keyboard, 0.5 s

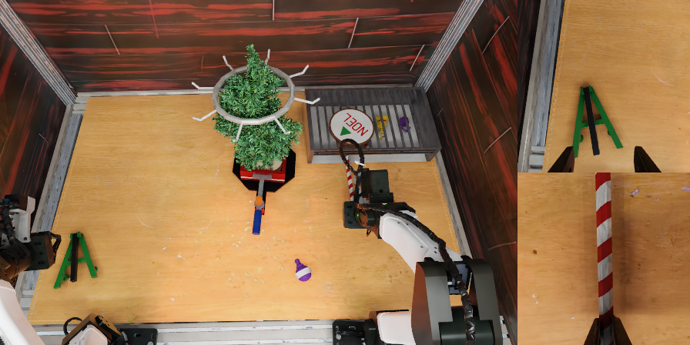R 246 885 327, 0 93 37, 100 0 0, 10. L -463 717 210, -6 82 57, 100 0 9, 42. Camera 924, -1 89 46, 100 2 0

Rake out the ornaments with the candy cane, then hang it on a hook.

R> a1 w57 x10 L> x1
